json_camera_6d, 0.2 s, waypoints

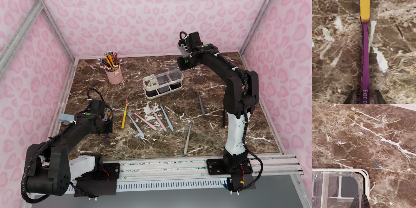R 140 -209 945, -25 2 97, 92 -31 24, 3. L -256 129 903, 1 27 96, 100 -4 0, 23. Camera 847, -2 -53 -85
{"right": {"position": [0.140, -0.209, 0.945], "rotation": [-0.299, -0.952, -0.062, 0.922, -0.305, 0.240], "gripper": 0.003}, "left": {"position": [-0.256, 0.129, 0.903], "rotation": [-0.034, -0.964, 0.265, 0.999, -0.036, 0.000], "gripper": 0.023}}

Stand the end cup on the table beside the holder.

{"right": {"position": [0.140, -0.235, 0.893], "rotation": [-0.294, -0.952, -0.087, 0.920, -0.307, 0.242], "gripper": 0.000}, "left": {"position": [-0.256, 0.127, 0.901], "rotation": [-0.029, -0.964, 0.265, 1.000, -0.031, -0.002], "gripper": 0.024}}
